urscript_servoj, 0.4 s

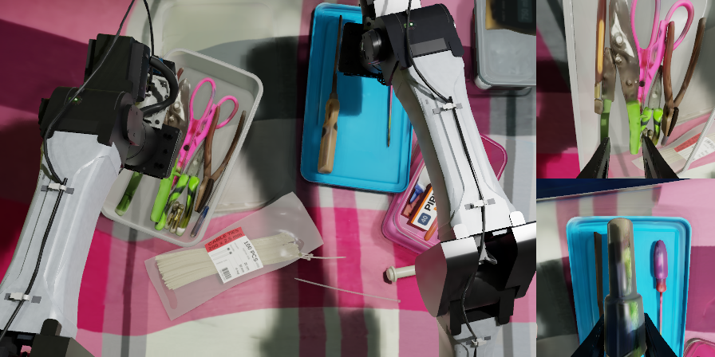R joints 14 140 133 -66 4 19, 529 -113 81, 29 0 -96, -10 -99 -3, 32. L joints -5 111 90 -66 2 10, 377 192 93, 6 -5 -100, -26 -97 3, 32. Camera 227 27 861, 15 0 -99, 2 -100 0
servoj([0.2408, 2.4463, 2.3149, -1.1563, 0.0640, 0.3325]) # right
rq_move(165) # right
servoj([-0.0799, 1.9295, 1.5753, -1.1521, 0.0432, 0.1785]) # left
rq_move(166) # left

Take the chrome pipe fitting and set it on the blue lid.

servoj([0.2411, 2.4395, 2.1081, -0.9923, 0.0906, 0.3174]) # right
rq_move(210) # right
servoj([-0.0725, 1.9071, 1.5608, -1.1463, 0.0149, 0.1774]) # left
rq_move(170) # left
